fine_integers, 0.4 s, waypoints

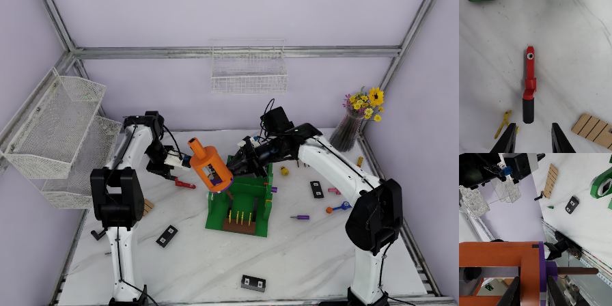R 329 43 263, -20 89 -41, -25 -45 -85, 24. L 445 258 104, 4 -19 -98, -97 22 -8, 37. Camera -116 60 878, 64 -2 -77, -2 -100 0
32941,4255,26262,-20118,1351,3668,2356,44502,25839,10380,18916,-23780,2635,3716

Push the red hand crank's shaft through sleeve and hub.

32940,4256,26255,-20118,1352,3670,0,45811,25604,7119,18610,-23539,1958,3766
